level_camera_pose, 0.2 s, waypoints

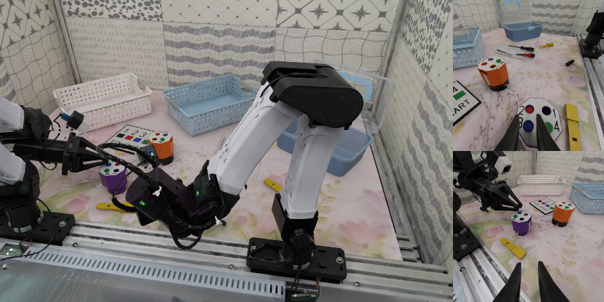R -171 515 568, -52 32 80, 84 0 54, 22. L -316 543 717, 94 30 18, 19 -2 -98, 21. Camera 638, 0 59 81, 100 0 0
R457629392448532580584500554022 L421636429594530518519498402021

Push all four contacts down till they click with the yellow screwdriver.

L421635429594531518519498402022
